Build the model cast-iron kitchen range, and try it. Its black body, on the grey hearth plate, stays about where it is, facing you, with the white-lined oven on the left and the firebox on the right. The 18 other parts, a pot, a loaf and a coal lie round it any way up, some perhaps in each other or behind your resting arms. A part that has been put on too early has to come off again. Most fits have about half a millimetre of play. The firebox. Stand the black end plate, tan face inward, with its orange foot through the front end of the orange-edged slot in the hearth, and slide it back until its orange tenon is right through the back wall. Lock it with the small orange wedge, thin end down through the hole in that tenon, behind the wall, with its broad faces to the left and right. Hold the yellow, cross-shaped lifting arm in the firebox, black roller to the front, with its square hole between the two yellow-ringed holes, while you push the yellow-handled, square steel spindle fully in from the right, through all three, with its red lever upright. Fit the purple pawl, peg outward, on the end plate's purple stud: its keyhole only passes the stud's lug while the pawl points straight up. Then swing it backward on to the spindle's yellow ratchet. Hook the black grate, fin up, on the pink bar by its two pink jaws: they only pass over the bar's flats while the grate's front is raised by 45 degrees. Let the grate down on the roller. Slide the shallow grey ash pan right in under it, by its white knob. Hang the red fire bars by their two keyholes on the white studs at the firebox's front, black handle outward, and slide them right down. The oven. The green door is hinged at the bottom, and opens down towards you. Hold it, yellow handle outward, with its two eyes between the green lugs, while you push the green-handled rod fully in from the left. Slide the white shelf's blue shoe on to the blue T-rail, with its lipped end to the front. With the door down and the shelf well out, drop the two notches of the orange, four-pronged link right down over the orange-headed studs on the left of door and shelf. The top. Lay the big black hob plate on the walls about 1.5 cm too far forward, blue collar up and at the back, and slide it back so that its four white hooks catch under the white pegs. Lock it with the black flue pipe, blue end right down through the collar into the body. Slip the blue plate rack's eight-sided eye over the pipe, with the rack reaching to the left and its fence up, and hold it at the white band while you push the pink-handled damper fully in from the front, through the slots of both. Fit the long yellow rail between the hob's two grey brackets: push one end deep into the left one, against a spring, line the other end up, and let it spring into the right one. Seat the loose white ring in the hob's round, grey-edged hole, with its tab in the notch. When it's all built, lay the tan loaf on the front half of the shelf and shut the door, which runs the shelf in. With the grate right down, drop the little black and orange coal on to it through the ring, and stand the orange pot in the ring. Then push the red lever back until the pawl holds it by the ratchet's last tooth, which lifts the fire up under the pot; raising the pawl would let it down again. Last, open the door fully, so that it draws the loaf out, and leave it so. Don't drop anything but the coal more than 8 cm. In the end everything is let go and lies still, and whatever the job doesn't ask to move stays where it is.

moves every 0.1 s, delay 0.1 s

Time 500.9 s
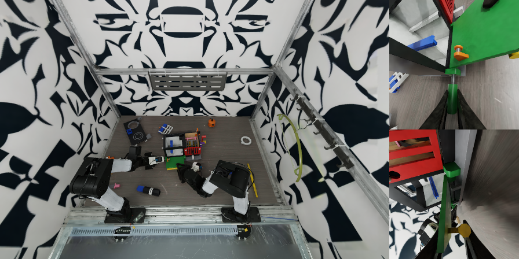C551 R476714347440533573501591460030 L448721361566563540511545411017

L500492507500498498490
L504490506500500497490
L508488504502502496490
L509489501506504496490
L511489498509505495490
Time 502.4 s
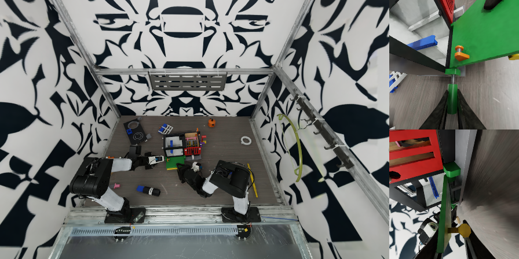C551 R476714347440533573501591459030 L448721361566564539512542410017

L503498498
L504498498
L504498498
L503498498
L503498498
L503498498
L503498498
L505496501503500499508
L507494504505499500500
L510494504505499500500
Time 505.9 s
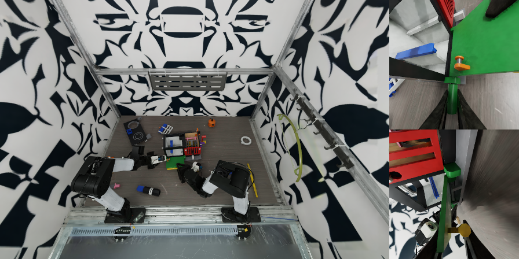C551 R476714347441533574501592460030 L451720361567564539512542410017

L500500500499499501514
L500500500499499501513
L497503500499498502508
L492511497497496505500
L491511497497496505500
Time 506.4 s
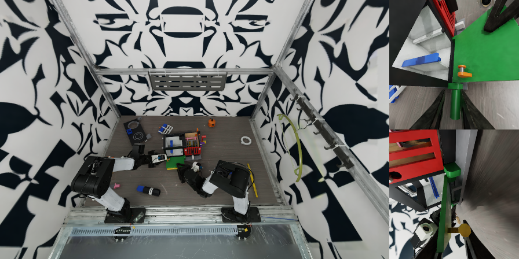C551 R476714347441533574501592460030 L454718362571560538511543410030

L491511497497496505500
L491511497497496505500
L491511497497496505500
L492510497497497505500
L495508496497498503500
L498505496
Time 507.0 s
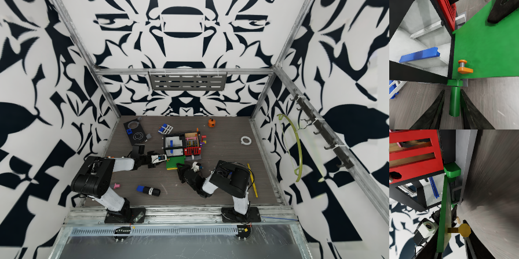C551 R476714347441533574501592460030 L452719362567563539512543410030

L500503496
L500501498
hold
hold
L502498500
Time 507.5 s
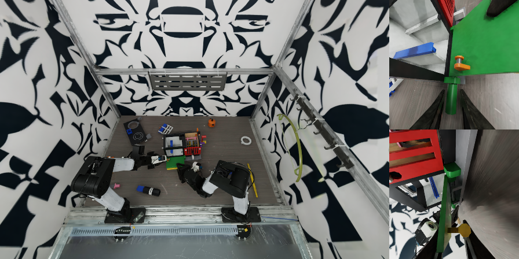C551 R476714347441533574501592460030 L451721361566565538512541410030

L502498500
L502498500
L501498500
hold
hold
L501498500
L501498500
L501498500
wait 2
R500502498502501500490
R499504496504501499490
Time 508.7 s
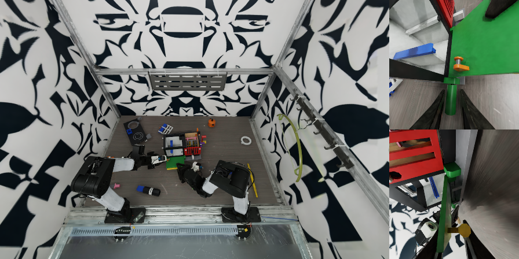C551 R476714347441533573501591460030 L452721361566564538512541409030

R499506496508501500490
R500508496512502500490
R500508496513501500490
R500505497509501500490
R501503497505500500490
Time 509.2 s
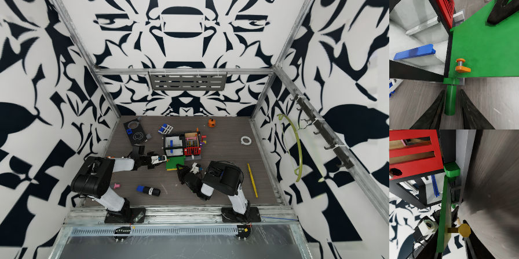C551 R475716346441525577499595469030 L452720361567564538512541410030

R501502497
R501502497
R501502497
R501502497
R501502497
R501502497
R501504498500500499490
R502505499499500498490
R502505499
R502505498
R502505499
R502505498
R502505498
R502505498
R502505499
R502505499
R502505499499500498514
R502505499499500499514
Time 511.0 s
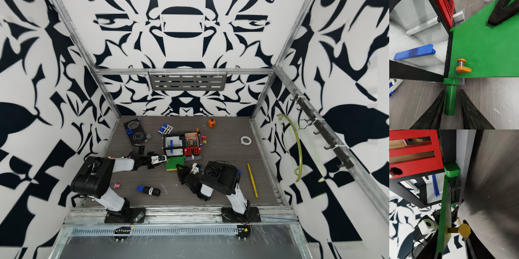C551 R475716346441523577499595470030 L452720361567564538512541410030

R502505499499500499513
R501506497
R500507496499499497500
R501507496499499497500
R501507497499499497500
R501506497499499497500
R501506498
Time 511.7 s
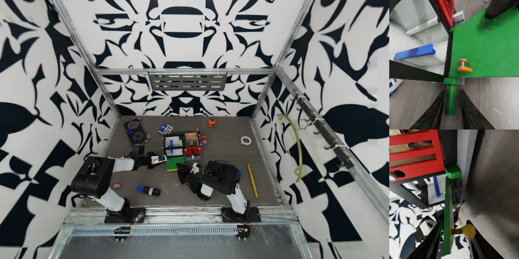C551 R476716347441523578497595470042 L452720361567564538512541410030

R501506498
R501505499
R500504499
R500503499
R500502499
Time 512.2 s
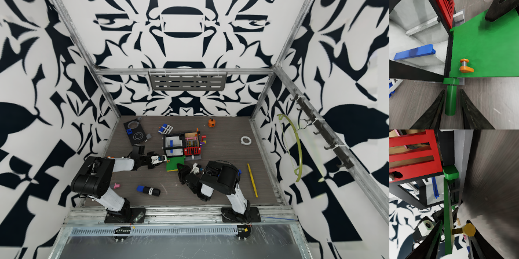C551 R476717347442524578499595469042 L452720361567564538512541410030

hold
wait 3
R508497491500502500500
R517493483500504500500
R524494473501502497500
R523489471502500496500
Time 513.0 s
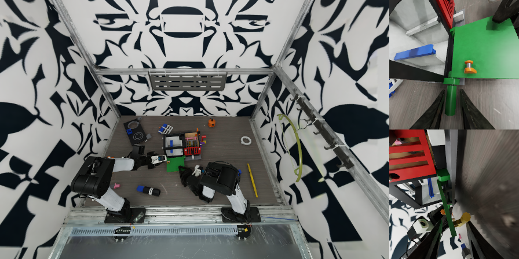C551 R480720342443529577504595468043 L452720361567564538512541410030

R524489479503498491500
R526492486504497485500
R526492498506497482500
R526494505506497479500
R527501510506495473500
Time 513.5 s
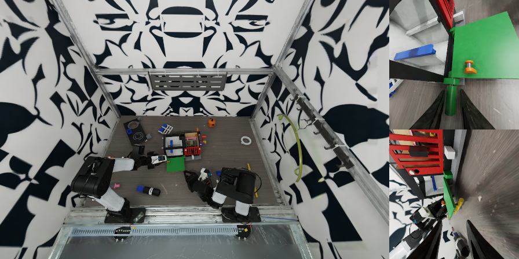C551 R489716335443532576518595473043 L452720361567564538512541410030

R529508512505493468500
R533508516505490464500
R536506521504489461500
R537491530505491466500
R534479535506493471500
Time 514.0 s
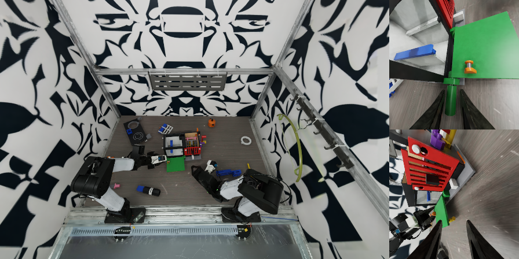C551 R504714344455545577551584481043 L452720361567564538512541410030

R532477531504493474500
R531481524502492475500
R531485517500490475500
R533487513499489475500
R535489506496486474500
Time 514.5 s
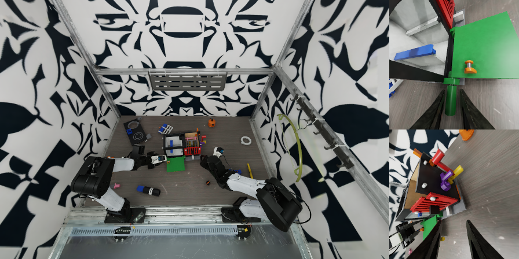C551 R519707358467553578574566487043 L452720361567564538512541410030

R537489501495483472500
R544485495493480471500
R551480491492479470500
R558473484491478472500
R560468477490477473500
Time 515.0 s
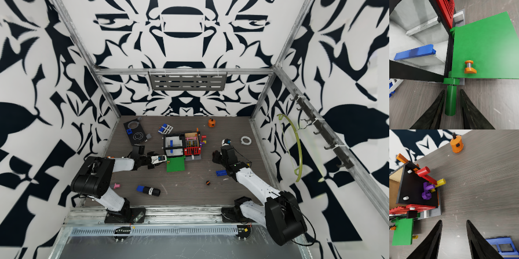C551 R540701361478567571593536495043 L452720361567564538512541410030

R558466465490477477500
R554466455489477479500
R546466452492482484500
R540464454495486487500
R529472463499493491500
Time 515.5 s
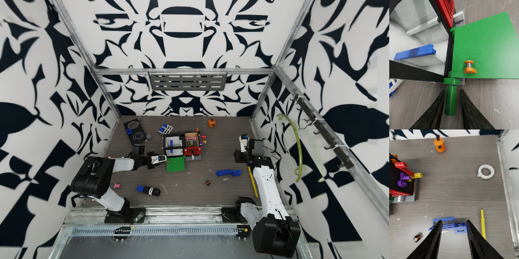C551 R569687352490578562599508506043 L452720361567564538512541410030

R522478473502498495500
R507487483
R499490491
R494490497502497501500
R494490499502498501500
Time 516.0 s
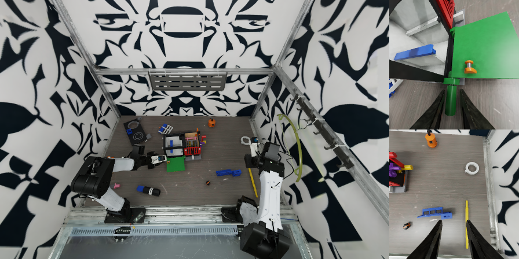C551 R578682344495579561600501506043 L452720361567564538512541410030

R495489499503499501500
R495489500503499501500
R496489500503499501500
R496492500
R497496500
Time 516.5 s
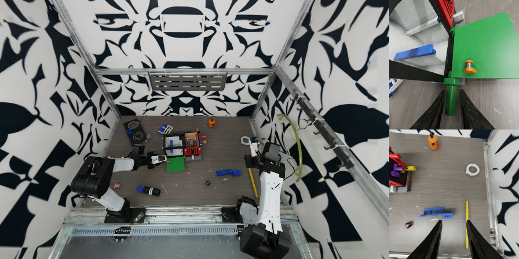C551 R577680344494578562600501508043 L452720361567564538512541410030

hold
hold
hold
hold
L500500500500500500495
L500501500500500500495
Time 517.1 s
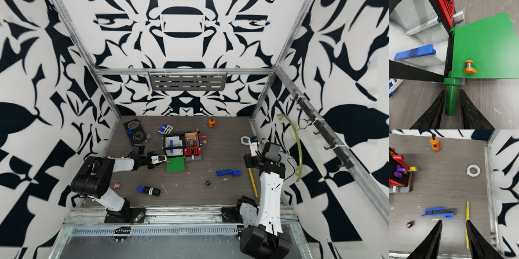C551 R576680344493578563600502509043 L452720361567564538512541410029

L500500500500500500495
L500500500500500500495
L500500500500500500495
L500500500500500500495
L500500500500500500495
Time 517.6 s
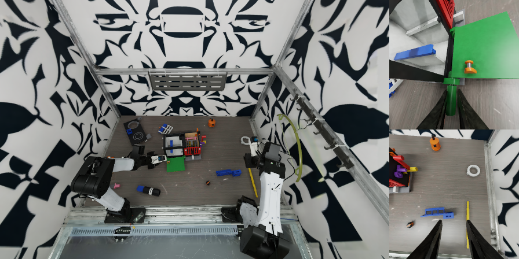C551 R576680344493578563600502508043 L452720361567564538512541410020

L500501500500500500495
L500501499500500500495
L500501499500500500495
L500501499500500500495
L500501499500500500508
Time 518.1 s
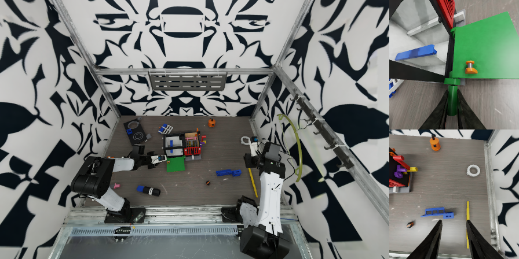C551 R576680344493578563600502508043 L452720361566564538512541410017

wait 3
L502501499
L504501500
L505501500
L506501501
L506501501
L505501501
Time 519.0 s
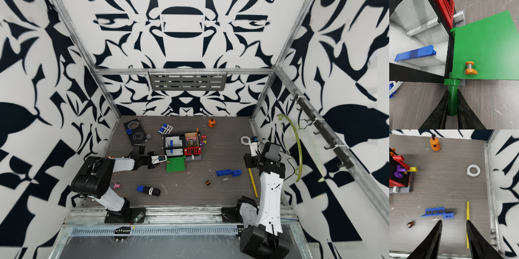C551 R576680344493578563600502508043 L452720361566564538511542410017

L504501500
L500500500500500500500
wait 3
L500500500500500500520
L500500500500500500520
L500500500500500500512
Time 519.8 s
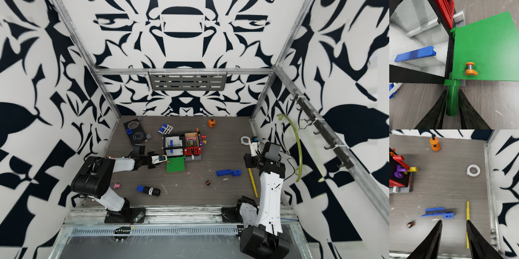C551 R576680344493578563600502508043 L452720361566564539511542410030

hold
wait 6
L492499482494503501500
L485498465489506501500
L476488466490502501500
L469481475492496500500
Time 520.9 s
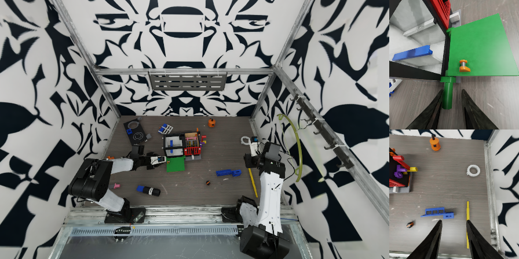C551 R576680344493578563600502508043 L450719358566566536509539409036

L470485488487488501500
L473490497481482502500
L476487521477474504500
L473481541476466506500
L473478563477460506500
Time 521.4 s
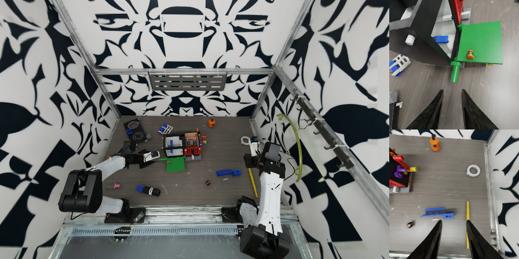C551 R576680344493578563600502508043 L441710360558572538525529407036

L474481571477456506500
L478488575480455506500
L481493576484455505500
L485502572488458504500
L488509569491460504500
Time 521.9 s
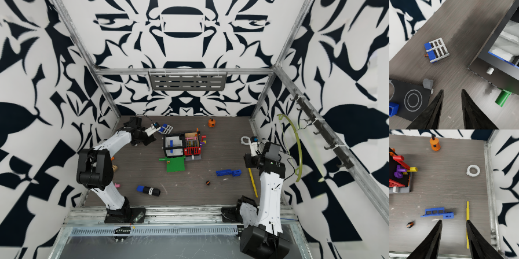C551 R576680344493578563600502508043 L435699393534581547565516426036

L492516560494465503500
L495520554496470503500
L498525542497477502500
L500526536499482502500
L499528523498488502500
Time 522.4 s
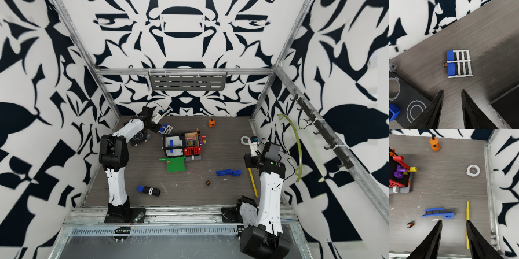C551 R576680344493578563600502508043 L437704417516584552586515451036

L500528517497492503500
L497519512499495502500
L496510509500496502500
L495504505500497502500
L495503506501498502500
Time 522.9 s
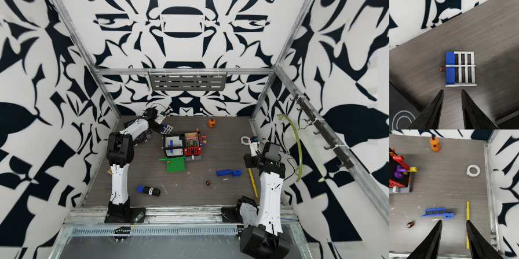C551 R576680344493578563600502508043 L438712421513585550589513455036

L496503506501498502500
L496503506501498502500
L496503505
L497503504
L498502502
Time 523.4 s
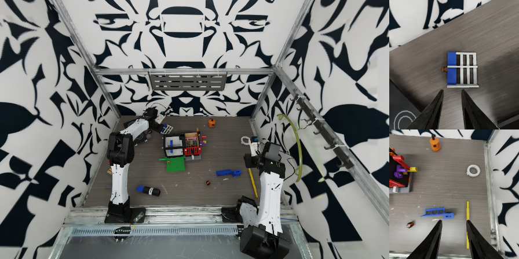C551 R576680344493578563600502508043 L437712422511585551589515457036

hold
hold
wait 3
L501506504500500500493
L501512508500499500493
L502516510
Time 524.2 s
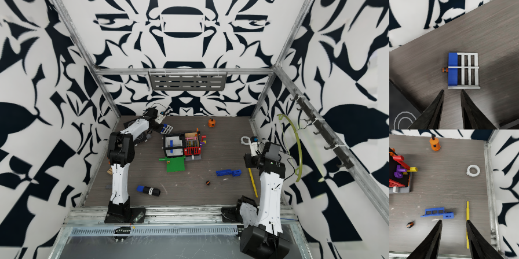C551 R576680344493578563600502508043 L437713423510585552589515457031

L501514506
L500511505
L500506505
L501505507
L501507506500499499500
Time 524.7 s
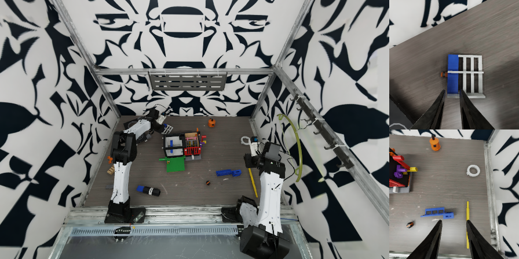C551 R576680344493578563600502508043 L437717426510585551589515458029

L501509505
L500510504
L501508503
L500505501
L501502501
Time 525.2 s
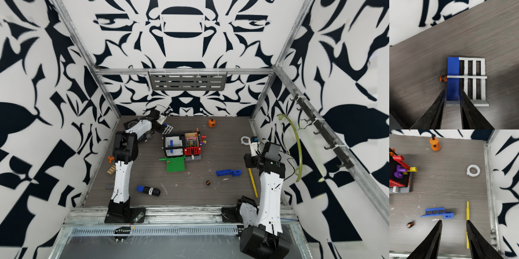C551 R576680344493578563600502508043 L438720428510585551590515459029

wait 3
L500502499
L500502499
hold
hold
L500505501
L500508503
L501509504
